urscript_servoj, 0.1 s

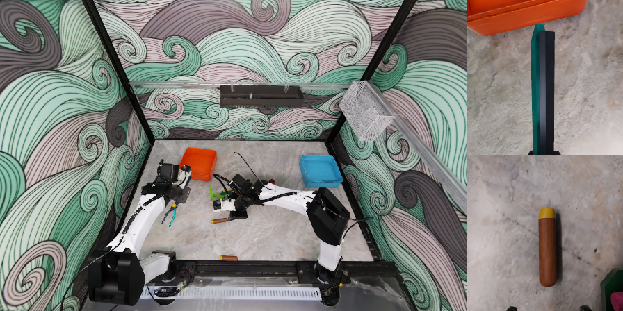R joints 52 110 75 -34 -22 -42, 214 71 69, -7 49 -87, 99 15 1, 42. L joints -4 67 50 -43 1 16, 287 279 138, 50 -5 -87, -32 -94 -13, 12. Camera -135 54 887, 65 0 -76, 1 -100 1
servoj([0.9162, 1.9126, 1.3128, -0.5995, -0.3760, -0.7406]) # right
rq_move(142) # right
servoj([-0.0668, 1.1769, 0.8663, -0.7507, 0.0139, 0.2785]) # left
rq_move(224) # left

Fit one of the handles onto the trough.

servoj([0.9469, 1.9894, 1.3177, -0.5282, -0.3624, -0.7182]) # right
rq_move(145) # right
rq_move(255) # left
